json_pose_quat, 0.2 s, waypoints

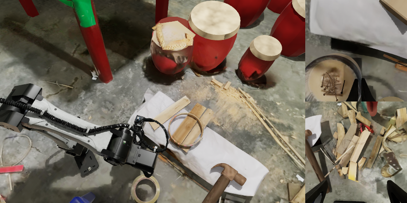R 274 -352 312, 48 2 -87, 2 -100 -1, 94. L 187 191 75, 28 24 -93, 64 -77 -1, 5. Camera 154 5 797, 23 38 -89, 85 -52 -1
{"right": {"position": [0.274, -0.352, 0.312], "rotation": [0.006, -0.968, -0.007, -0.250], "gripper": 0.094}, "left": {"position": [0.187, 0.191, 0.075], "rotation": [0.065, -0.925, -0.333, -0.172], "gripper": 0.005}}

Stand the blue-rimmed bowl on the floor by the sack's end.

{"left": {"position": [0.190, 0.190, 0.053], "rotation": [0.063, -0.924, -0.335, -0.172], "gripper": 0.000}}
